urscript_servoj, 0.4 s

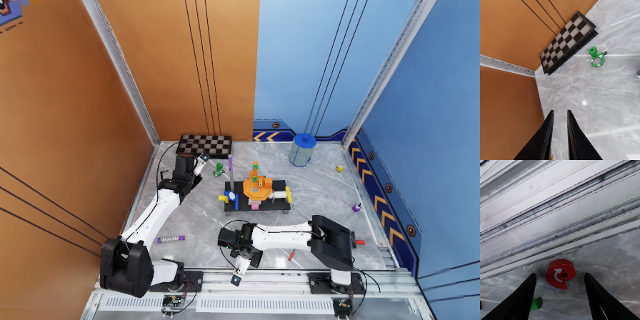R joints 76 111 74 -52 0 -82, 87 35 20, 1 0 -100, 38 93 1, 69. L joints -12 76 58 -23 -17 37, 385 280 203, 77 14 -63, -36 -72 -60, 20. Camera -131 52 897, 64 1 -77, 1 -100 -1
servoj([1.3237, 1.9453, 1.2956, -0.9080, -0.0050, -1.4293]) # right
rq_move(67) # right
servoj([-0.2045, 1.3232, 1.0096, -0.4062, -0.2925, 0.6390]) # left
rq_move(201) # left

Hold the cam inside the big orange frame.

servoj([1.3243, 1.9548, 1.2956, -0.9040, -0.0049, -1.4412]) # right
rq_move(65) # right
rq_move(203) # left
